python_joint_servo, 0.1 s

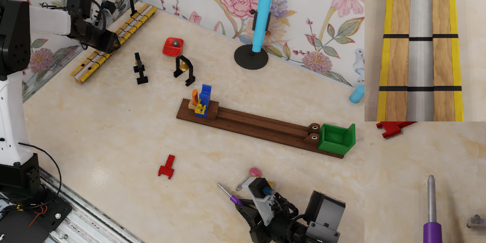R joints 8 86 26 1 -53 -50, 244 -136 42, 20 83 -53, 96 -26 -6, 13. L joints 23 123 82 -11 13 16, 506 477 34, 64 3 -77, 4 -100 0, 50. Camera -7 -140 714, 46 30 -83, 54 -84 -1
right.servo_j([0.146, 1.503, 0.447, 0.017, -0.921, -0.865])
right.gripper.move(0.013)
left.servo_j([0.399, 2.147, 1.430, -0.197, 0.233, 0.277])
left.gripper.move(0.050)

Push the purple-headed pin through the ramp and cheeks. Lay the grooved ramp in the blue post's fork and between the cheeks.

right.servo_j([0.051, 1.420, 0.528, -0.222, -1.020, -0.946])
right.gripper.move(0.000)
left.servo_j([0.400, 2.088, 1.474, -0.329, 0.242, 0.285])
left.gripper.move(0.009)
